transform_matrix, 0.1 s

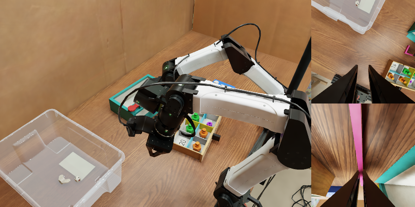R 387 -39 14, 5 -30 -95, 99 16 0, 7. L 238 305 193, 26 12 -96, 46 -89 1, 25. Camera -44 666 779, 46 -60 -66, -79 -61 0
right matrix: -0.149 0.988 0.047 0.387 0.942 0.157 -0.296 -0.039 -0.300 0.000 -0.954 0.014; gripper: 0.007
left matrix: 0.850 0.459 0.258 0.238 0.442 -0.888 0.124 0.305 0.286 0.008 -0.958 0.193; gripper: 0.025

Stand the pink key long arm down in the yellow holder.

right matrix: -0.150 0.988 0.046 0.387 0.942 0.157 -0.296 -0.039 -0.299 0.000 -0.954 0.014; gripper: 0.000
left matrix: 0.850 0.459 0.257 0.238 0.442 -0.888 0.125 0.305 0.286 0.007 -0.958 0.193; gripper: 0.024
